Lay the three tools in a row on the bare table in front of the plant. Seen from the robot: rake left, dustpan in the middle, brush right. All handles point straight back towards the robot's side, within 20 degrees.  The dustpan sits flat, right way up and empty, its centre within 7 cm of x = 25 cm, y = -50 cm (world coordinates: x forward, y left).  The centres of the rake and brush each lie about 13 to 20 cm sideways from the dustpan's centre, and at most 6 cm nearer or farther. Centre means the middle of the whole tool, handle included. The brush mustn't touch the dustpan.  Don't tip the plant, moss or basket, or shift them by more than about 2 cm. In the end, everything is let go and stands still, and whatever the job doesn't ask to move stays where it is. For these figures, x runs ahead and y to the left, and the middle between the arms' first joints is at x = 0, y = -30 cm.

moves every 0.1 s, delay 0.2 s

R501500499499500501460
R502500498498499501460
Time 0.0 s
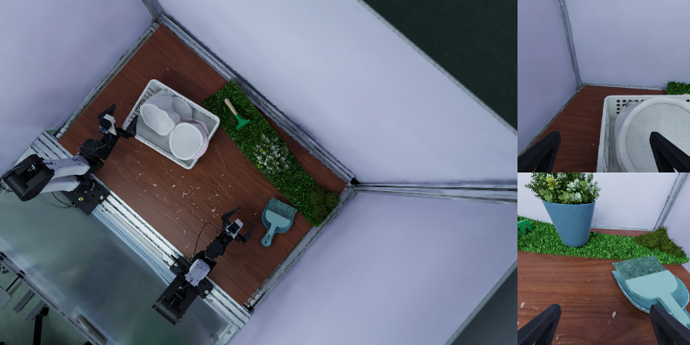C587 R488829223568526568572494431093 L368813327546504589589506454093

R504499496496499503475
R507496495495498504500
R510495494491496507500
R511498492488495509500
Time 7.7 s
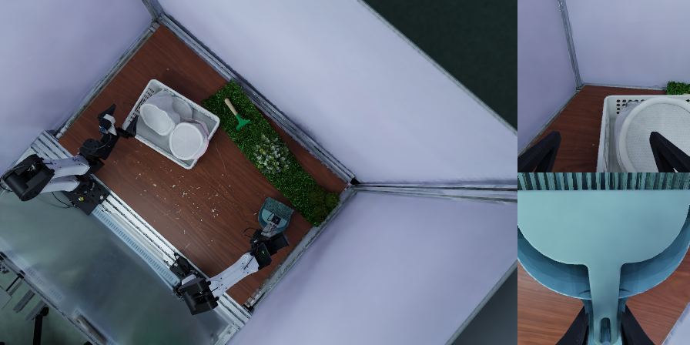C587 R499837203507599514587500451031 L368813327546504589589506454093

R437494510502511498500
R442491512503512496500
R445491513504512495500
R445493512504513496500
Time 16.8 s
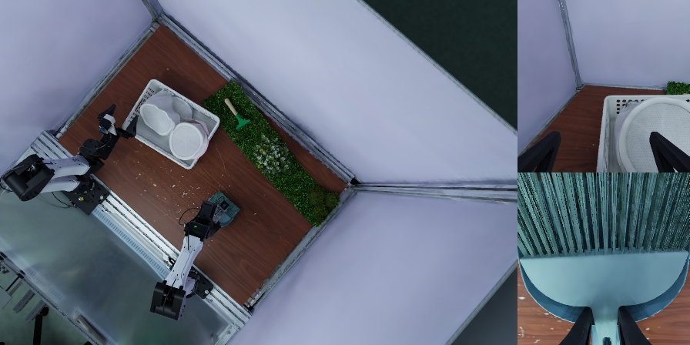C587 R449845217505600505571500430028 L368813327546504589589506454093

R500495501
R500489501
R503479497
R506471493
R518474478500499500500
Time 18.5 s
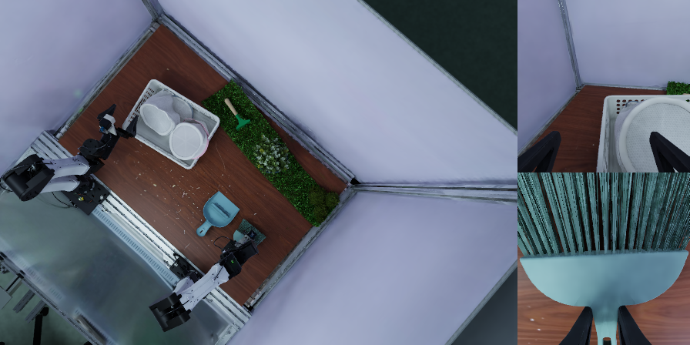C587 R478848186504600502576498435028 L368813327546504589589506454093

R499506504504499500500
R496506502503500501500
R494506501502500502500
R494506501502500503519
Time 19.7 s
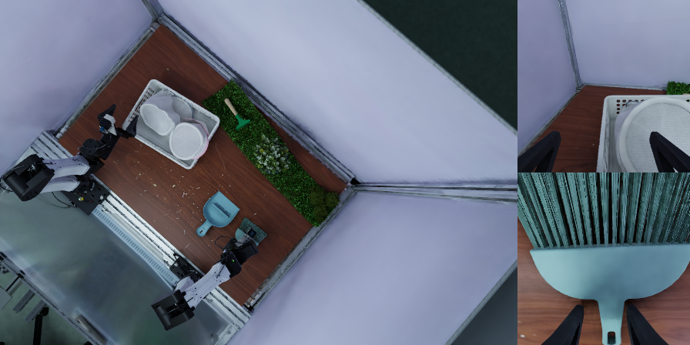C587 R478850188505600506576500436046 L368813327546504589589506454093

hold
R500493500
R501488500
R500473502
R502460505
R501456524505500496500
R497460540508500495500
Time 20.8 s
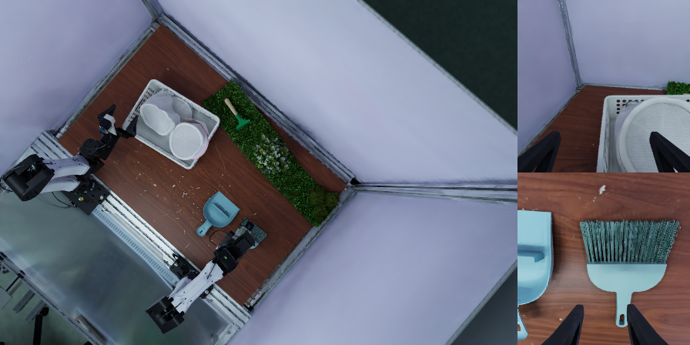C587 R477835204511598516580500440046 L368813327546504589589506454093

R501488587518503489500
R503488588519504488500
R505488590520504487500
R506487591520504486500
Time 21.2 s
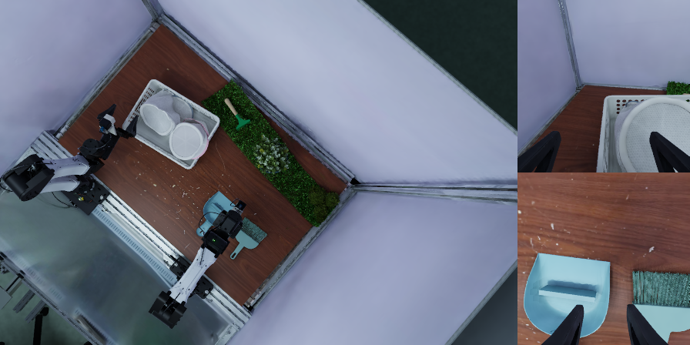C587 R472833228517594531583504444046 L368813327546504589589506454093

R508487593520503487500
R509486594521503487500
R510486594520503488500
R510486593520503489500
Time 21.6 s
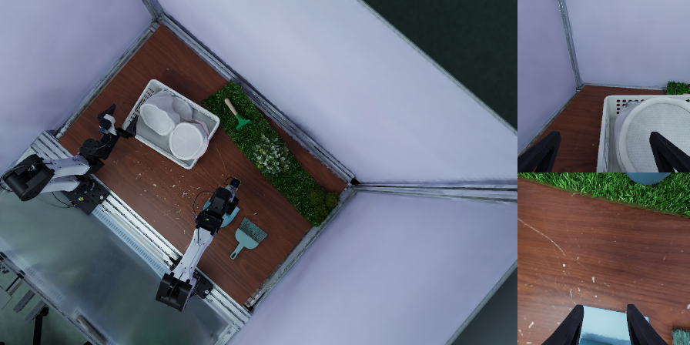C587 R471834254524586544584504446046 L368813327546504589589506454093

R512485593519503491500
R513485591518503492500
R515485587516503494500
R515486582514502495500
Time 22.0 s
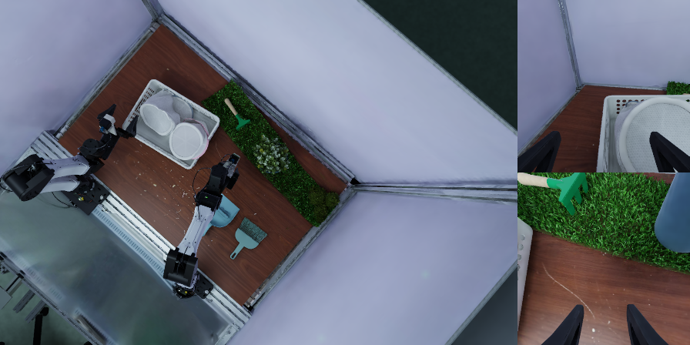C587 R473833285530576558585507448046 L368813327546504589589506454093

R513489568512502496500
R510492555509502497500
R505497536505502498500
R502499525503502498500
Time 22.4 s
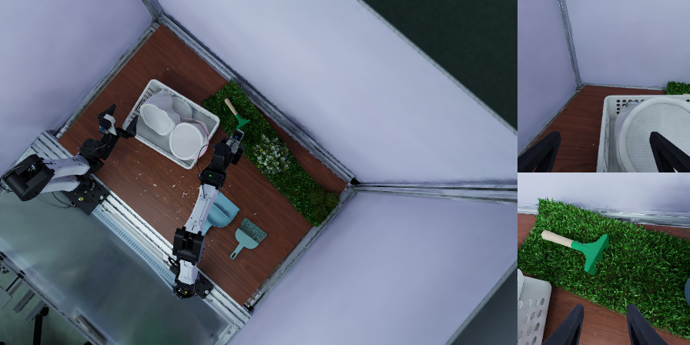C587 R478830304532568566585510449046 L368813327546504589589506454093

R499501514501502499500
R499502509
R499502506501503499500
R499503506501503499500
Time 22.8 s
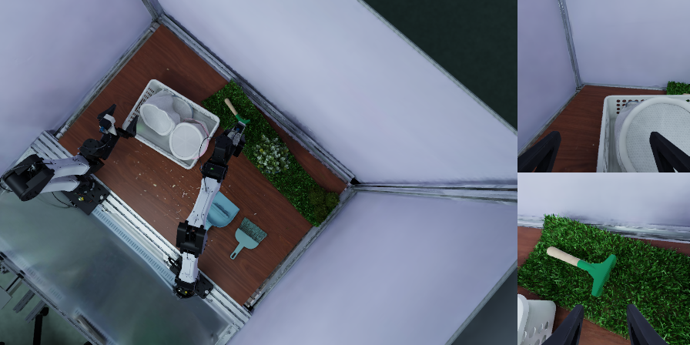C587 R478829309532567567585511449046 L368813327546504589589506454093

R499503506501503499500
R499502506
R500500504
R501498502
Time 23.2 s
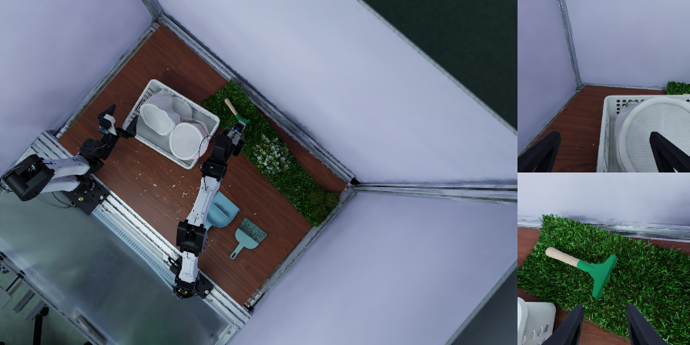C587 R478830310533567567585510448046 L368813327546504589589506454093

R502496501
R501497501
R501497501
R501497501
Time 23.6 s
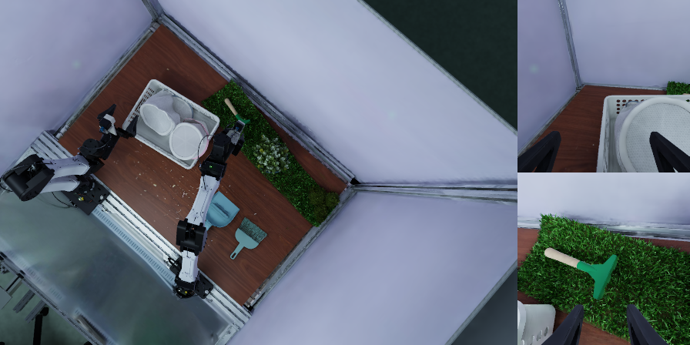C587 R478830310534566566584510447046 L368813327546504589589506454093

R501498501
R501498501
R500498501
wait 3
R500503502
R500507503
R501513506
R500521508499500502500
R500526510
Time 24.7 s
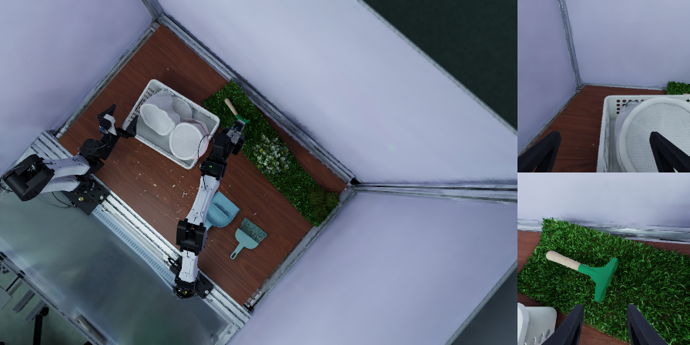C587 R478830312534565568584511447046 L368813327546504589589506454093

R499527509498500503500
R499525509498500503500
R498523509498500503500
R497519507498500503500
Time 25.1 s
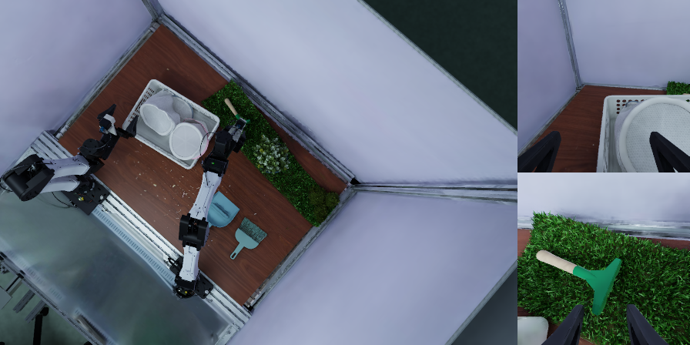C587 R479837315534566566584511446046 L368813327546504589589506454093

R496517504498500503500
R495514500497499503500
R494511498497499502500
R494510497497499502500
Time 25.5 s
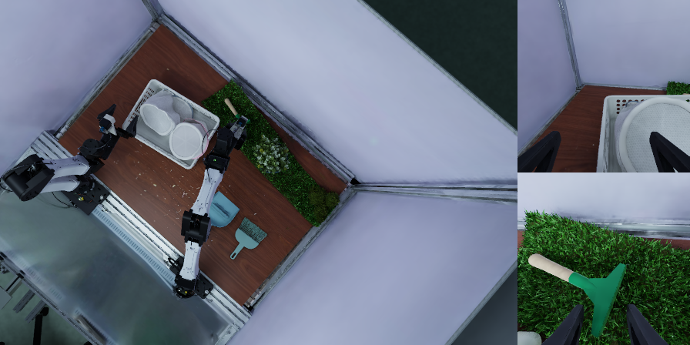C587 R480840318534566567583512446046 L368813327546504589589506454093

R494509497497499502500
R494509497497499502500
R494509497497499502500
R495509498497499502500
R496508498
R498506499
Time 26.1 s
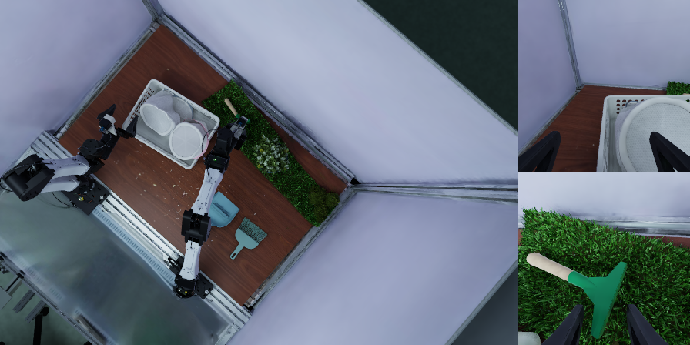C587 R479841317534567566583512445046 L368813327546504589589506454093

R499503499
hold
R500497501
R501497501
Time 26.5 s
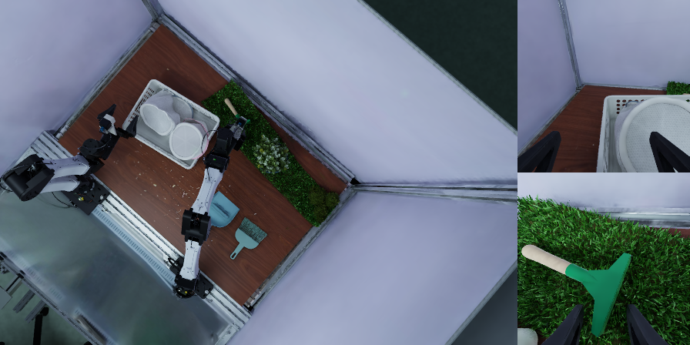C587 R479843317532569565583512446046 L368813327546504589589506454093

R501497501
R500497501
hold
hold
hold
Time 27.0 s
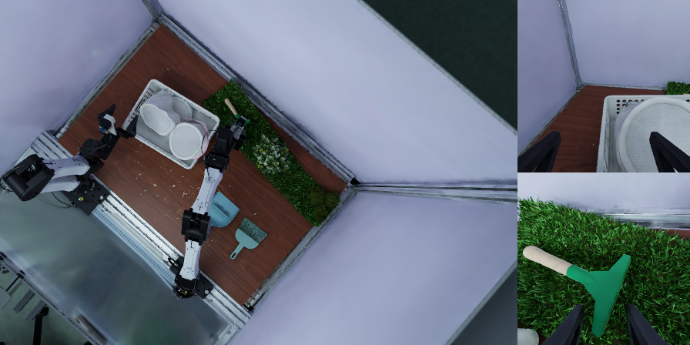C587 R479843317532569565583512446046 L368813327546504589589506454093

R500499500501500500495
R500499500501500500495
R500499500501500500491
R500499500501500500491
R500499500501500500491
R500500500500500500491
